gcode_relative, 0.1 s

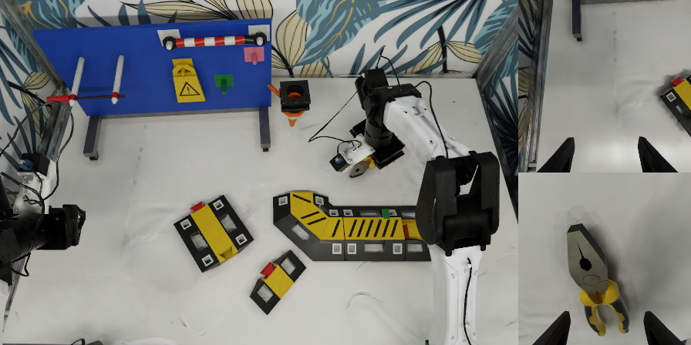R 488 -256 38, 15 -17 -97, 86 50 4, 67. L 252 357 218, 57 -1 -82, -1 -100 0, 58. Camera -10 -2 861, 48 2 -88, 1 -100 -2

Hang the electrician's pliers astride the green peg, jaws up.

T1 G91 G1 X0.0 Y0.0 Z0.0 A0.0 B0.0 C0.0 S66.1
T2 G91 G1 X0.0 Y0.0 Z0.0 A0.0 B0.0 C0.0 S58.4
